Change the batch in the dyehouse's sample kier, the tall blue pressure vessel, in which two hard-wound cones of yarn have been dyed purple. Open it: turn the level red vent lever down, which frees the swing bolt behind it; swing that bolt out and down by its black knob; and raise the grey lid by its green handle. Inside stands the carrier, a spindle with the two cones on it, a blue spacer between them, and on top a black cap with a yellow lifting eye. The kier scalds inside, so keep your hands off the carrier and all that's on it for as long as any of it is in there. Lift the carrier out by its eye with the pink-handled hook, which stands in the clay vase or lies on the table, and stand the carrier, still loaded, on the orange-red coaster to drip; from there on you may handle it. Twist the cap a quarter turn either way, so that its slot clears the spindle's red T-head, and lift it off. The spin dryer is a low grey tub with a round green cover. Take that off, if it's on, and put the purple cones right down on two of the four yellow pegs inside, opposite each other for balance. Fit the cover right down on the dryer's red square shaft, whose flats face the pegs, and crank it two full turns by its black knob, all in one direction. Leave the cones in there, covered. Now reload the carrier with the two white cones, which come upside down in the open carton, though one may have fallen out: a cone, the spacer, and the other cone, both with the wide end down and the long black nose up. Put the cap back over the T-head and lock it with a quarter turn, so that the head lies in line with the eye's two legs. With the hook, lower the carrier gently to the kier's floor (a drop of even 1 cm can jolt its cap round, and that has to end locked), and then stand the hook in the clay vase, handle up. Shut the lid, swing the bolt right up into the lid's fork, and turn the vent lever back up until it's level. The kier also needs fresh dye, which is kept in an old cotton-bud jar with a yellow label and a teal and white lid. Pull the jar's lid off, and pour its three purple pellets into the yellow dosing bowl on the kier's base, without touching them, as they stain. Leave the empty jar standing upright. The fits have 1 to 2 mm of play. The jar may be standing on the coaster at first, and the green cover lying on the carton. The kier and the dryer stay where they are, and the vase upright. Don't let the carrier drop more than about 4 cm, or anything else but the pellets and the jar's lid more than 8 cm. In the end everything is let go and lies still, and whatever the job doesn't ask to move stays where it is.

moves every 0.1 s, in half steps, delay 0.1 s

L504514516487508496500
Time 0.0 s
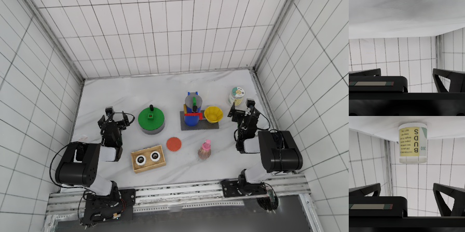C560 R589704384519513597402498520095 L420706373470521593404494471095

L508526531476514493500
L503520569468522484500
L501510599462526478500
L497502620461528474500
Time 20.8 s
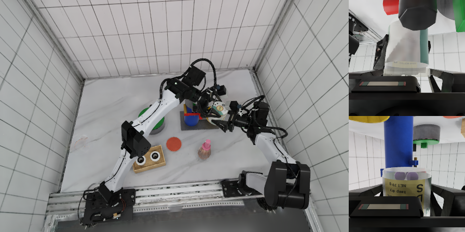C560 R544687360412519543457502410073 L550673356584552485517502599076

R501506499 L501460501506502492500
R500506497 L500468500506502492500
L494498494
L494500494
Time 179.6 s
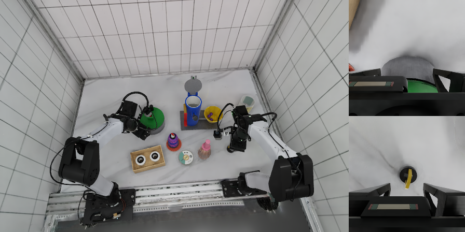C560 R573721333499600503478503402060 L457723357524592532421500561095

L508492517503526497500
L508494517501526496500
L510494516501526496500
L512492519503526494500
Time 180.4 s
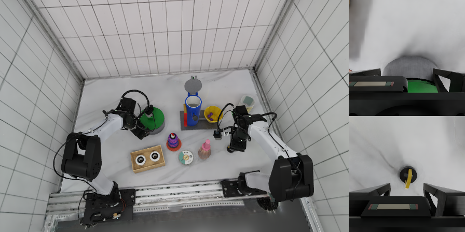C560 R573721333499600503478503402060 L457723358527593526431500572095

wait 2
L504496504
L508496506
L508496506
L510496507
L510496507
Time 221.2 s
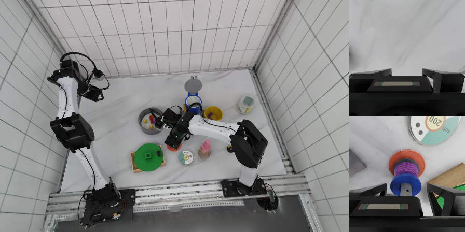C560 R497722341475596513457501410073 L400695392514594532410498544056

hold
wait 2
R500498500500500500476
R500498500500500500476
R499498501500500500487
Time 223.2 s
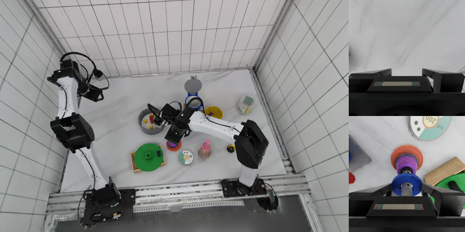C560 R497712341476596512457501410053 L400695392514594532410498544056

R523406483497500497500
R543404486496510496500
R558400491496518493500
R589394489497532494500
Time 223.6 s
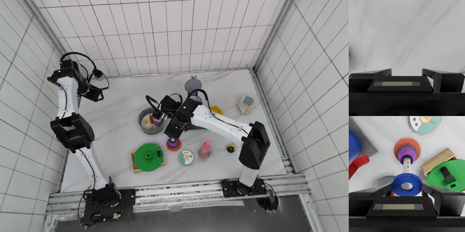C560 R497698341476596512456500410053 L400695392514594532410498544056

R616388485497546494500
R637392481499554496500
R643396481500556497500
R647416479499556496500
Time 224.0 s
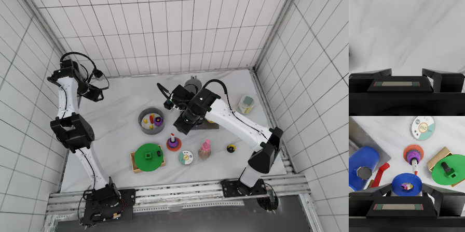C560 R511682340478596517439500421053 L400695392514594532410498544056

R649434481499554496500
R652462481497554497500
R653480482497554497500
R649504489500550500500
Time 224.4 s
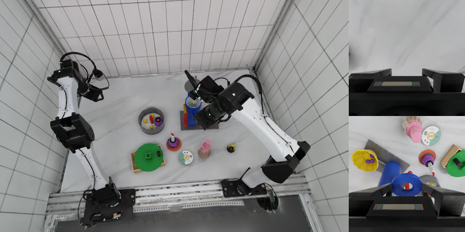C560 R533670340482596524419499441053 L400695392514594532410498544056

R637520498504548501500
R629540500506546503500
R619552507508544503500
R613566513511544503500
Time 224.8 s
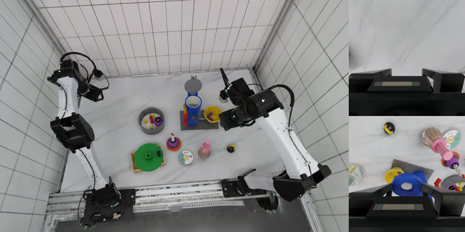C560 R557674338490596528405499468053 L400695392514594532410498544056

R609576517511542503500
R604586521513542502500
R602590524514540500500
R596596527516540499500
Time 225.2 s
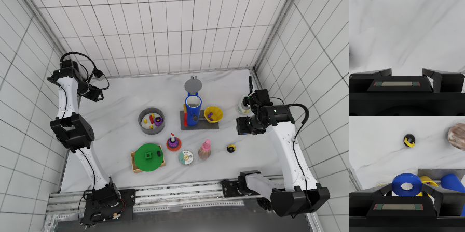C560 R577688337499596529400500497053 L400695392514594532410498544056

R594600528517540497500
R592606528517542497500
R594612528516546496500
R583610522513542496500
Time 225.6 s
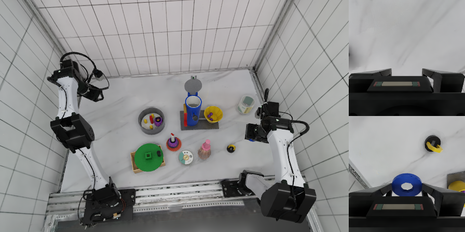C560 R592707336507596529403500524053 L400695392514594532410498544056

R575610519510538496500
R548586512507524496500
R524564507506514497500
R510536504506506497500
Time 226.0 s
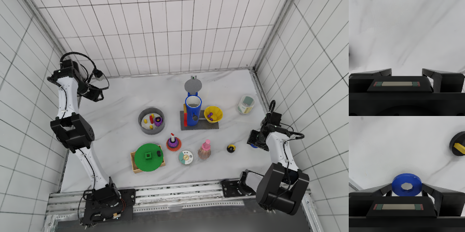C560 R601725336511596525409500540053 L400695392514594532410498544056

R506526500503504497500
R504518496
R504514496
R504510496
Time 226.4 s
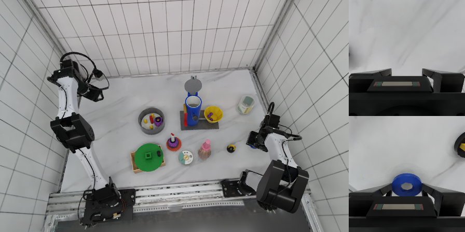C560 R601728336512596526409500541053 L400695392514594532410498544056

R503510494
R503510494
R503510492
R503508494
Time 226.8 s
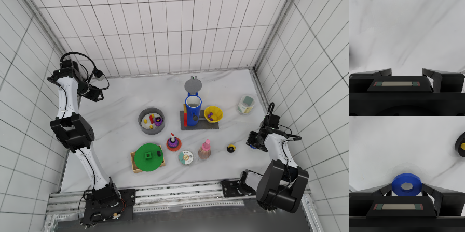C560 R601728336512596526409500541053 L400695392514594532410498544056

R503504497
hold
hold
hold
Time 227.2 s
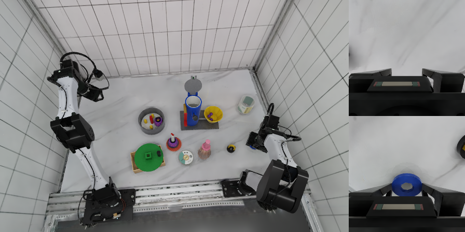C560 R602729336513596526409500542053 L400695392514594532410498544056

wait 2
R500502500
R501504501500500497500
R501510501
R503514503
R501518504
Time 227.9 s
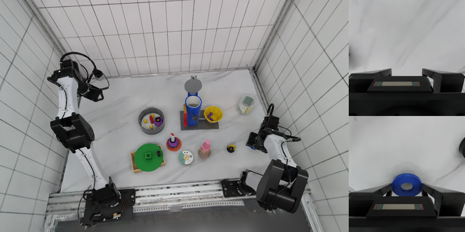C560 R602730335514596526410501543053 L400695392514594532410498544056

R500514506
R499514504
R499514504
R499516501
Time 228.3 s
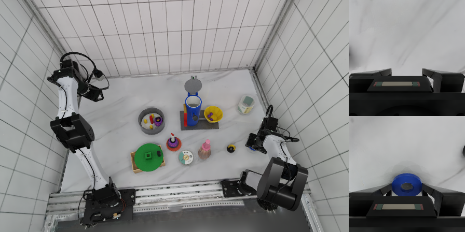C560 R602732335514596526410502543053 L400695392514594532410498544056

R497518500499498501500
R497512503
R499506504
R499502504
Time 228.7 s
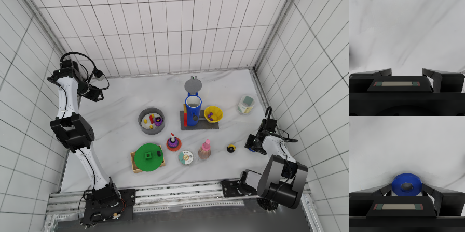C560 R602735335514596525410502543053 L400695392514594532410498544056

hold
hold
hold
hold
R497500500500498500517
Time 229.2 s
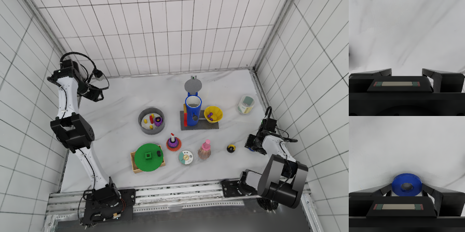C560 R602735335514596525410502543053 L400695392514594532410498544056

R497500500500498500517
R499500501500498500511
hold
hold
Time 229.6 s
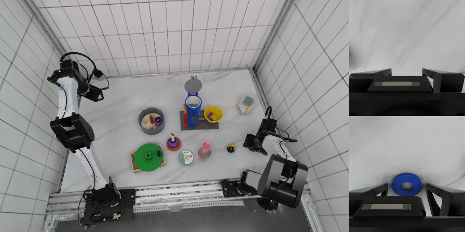C560 R602735335514596525410502543070 L400695392514594532410498544056

hold
R496486493496498501500
R492470486493498504500
R478440474493486510500
R466410471496476513500
R451382464503462514500
R438372454505452517500
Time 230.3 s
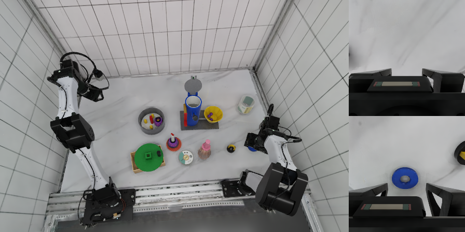C560 R600726334510596526407500537070 L400695392514594532410498544056

R421374451507444516480
R407380456507440513480
R394392463507442513489
R387400473508446511500
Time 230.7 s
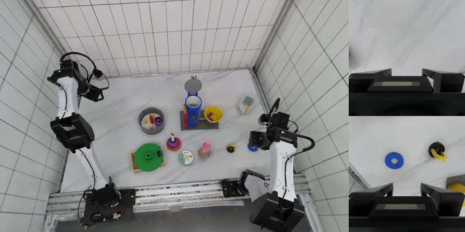C560 R591705331500593537401496512050 L400695392514594532410498544056

R386408480511450509500
R386414489513454507500
R378420504517458509500
R375424518520462512500
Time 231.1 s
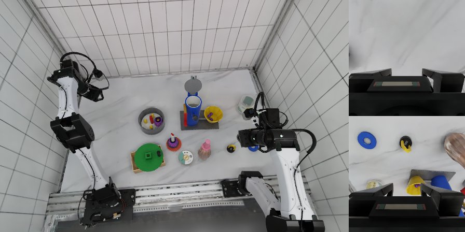C560 R572690331484589543403494477050 L400695392514594532410498544056

R368432522518462513500
R364432529522462514500
R355434532525460517500
R350436532527458519500
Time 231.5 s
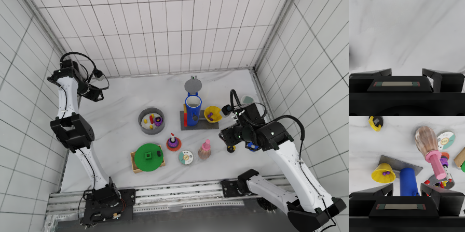C560 R549682331468585541415492448050 L400695392514594532410498544056

R344444532527454522500
R335448532528450523500
R333462532529446524500
R331468530532442527500
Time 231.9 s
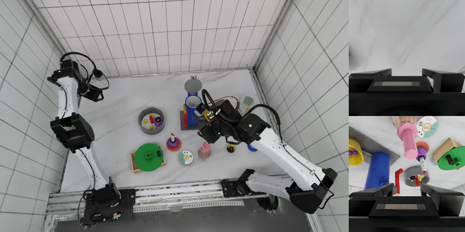C560 R526681335455582535432493427050 L400695392514594532410498544056

R340494533531442526500
R350520535529442524500
R374546536527450519500
R395564535522456514500
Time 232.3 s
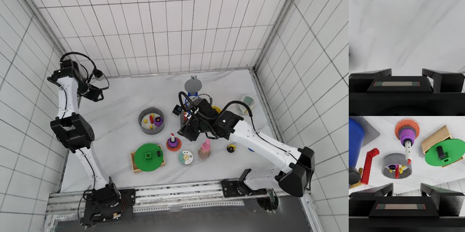C560 R504687339442577528454497411050 L400695392514594532410498544056

R430550523517470512500
R455532511511480511500
R476510501507488510500
R482500498506492509500
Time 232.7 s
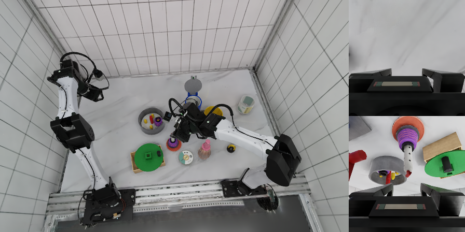C560 R496700342439576522466500406050 L400695392514594532410498544056

R484496498504494507500
R486494497501494507500
R486492497501494507500
R486490497501496507500
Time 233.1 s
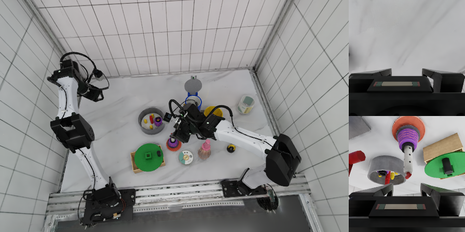C560 R496701342439576522467501406050 L400695392514594532410498544056

R486492497501496507500
R487492498501496507500
R489494497501496504500
R492494497
R493496498
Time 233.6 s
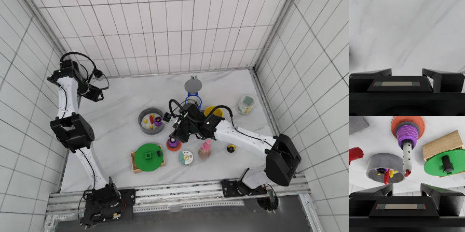C560 R495700342437574522468501405050 L400695392514594532410498544056

R497496500
R499496501
R499496501
R499496501
R499496501
R499496501
R499496501
R500496503
R500496503
R500496503
R500496503
R499496501
R500496503
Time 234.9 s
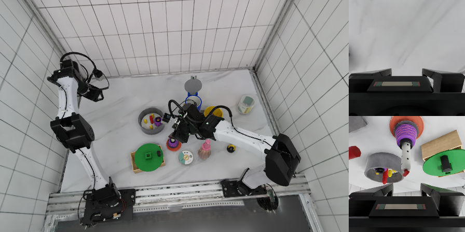C560 R494700342436574521469501405050 L400695392514594532410498544056

hold
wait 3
R497504503501500501500
R494506506503500506500
R491524508504500507500
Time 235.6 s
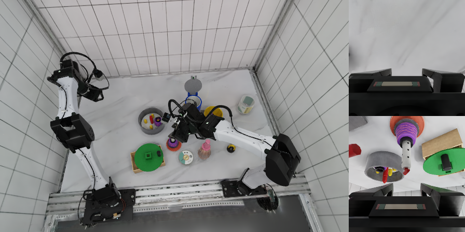C560 R494699342436573522469501405050 L400695392514594532410498544056

R490546510504500507500
R494576506
R496586504503500503500
R496562504
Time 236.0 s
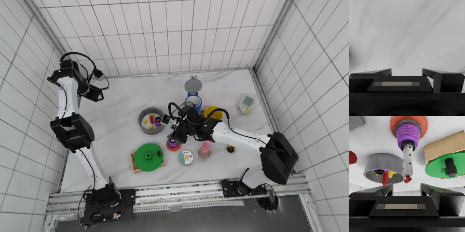C560 R492706343435572523469502405050 L400695392514594532410498544056

R497548503503500506500
R497538506
R501544501500500503500
R504546496
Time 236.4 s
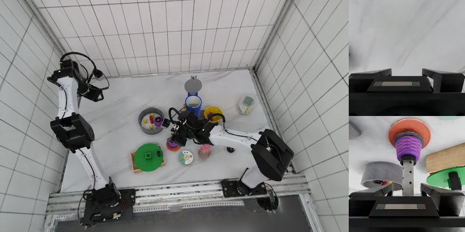C560 R492714344434571524469503405050 L400695392514594532410498544056

R504536496
R507530493499500499500
R509528492
R511532489496500496500
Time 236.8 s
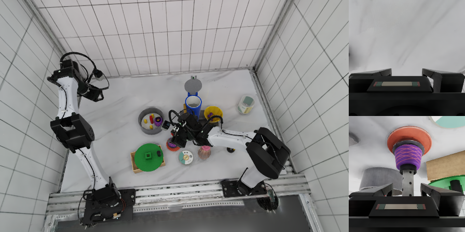C560 R492718344434571524469503405050 L400695392514594532410498544056

R514536492494500494500
R516536490494502494500
R516532490494500494500
R513526490496500496500
